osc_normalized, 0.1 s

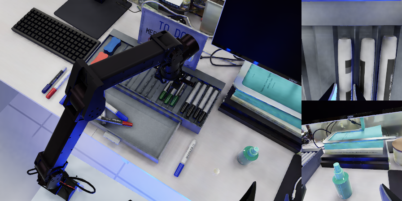R 241 -256 164, 98 19 -8, 18 -97 -17, 88. L 454 131 74, 17 -1 -99, -5 -100 0, 20. Camera 25 -26 867, 38 21 -90, 48 -88 0

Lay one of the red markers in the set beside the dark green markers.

[0.000, 0.000, 0.000, 0.000, 0.000, 0.000, -1.00, 0.000, 0.000, 0.000, 0.000, 0.000, 0.000, 0.56]
